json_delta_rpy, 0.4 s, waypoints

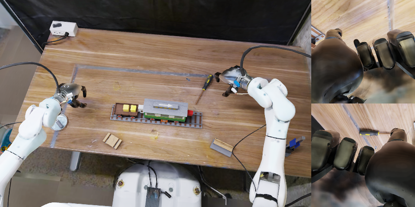R 597 -246 179, 3 20 -98, -94 -34 -9, 58, tips 30 -124 247, 32 -196 248, 32 -137 144, 51 -142 133, 63 -144 118. L 514 376 109, 5 -15 -99, 95 30 1, 33, tips -43 144 235, -43 186 235, -17 148 143, 1 156 132, 19 161 122. Camera 32 1 1135, 43 4 -90, 9 -100 0

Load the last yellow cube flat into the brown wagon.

{"right": {"position": {"x": 0.0, "y": -0.2, "z": 0.0}, "rotation": {"roll": -0.1, "pitch": 0.0, "yaw": -0.1}, "grip": 0.64, "thumb": {"thumb_x": 0.2, "thumb_y": -0.7, "thumb_z": -0.1}, "index": {"index_x": 0.1, "index_y": 0.4, "index_z": 0.0}}, "left": {"position": {"x": 1.3, "y": 157.4, "z": -15.1}, "rotation": {"roll": 0.0, "pitch": 2.7, "yaw": 13.5}, "grip": 0.38, "thumb": {"thumb_x": 0.3, "thumb_y": 0.7, "thumb_z": -0.2}, "index": {"index_x": 0.3, "index_y": -0.8, "index_z": -0.2}}}
